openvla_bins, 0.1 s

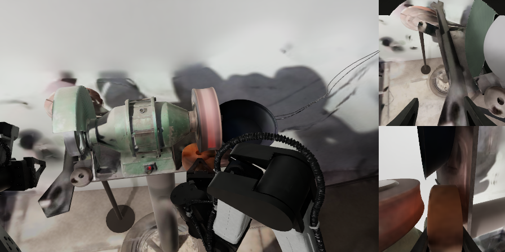R 27 106 835, 0 -59 81, -1 81 59, 34. L -379 94 771, 17 -14 97, 98 -3 -18, 61. Camera 765, 0 -61 -79

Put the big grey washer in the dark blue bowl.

128 128 128 128 128 128 0 133 133 122 136 130 137 168
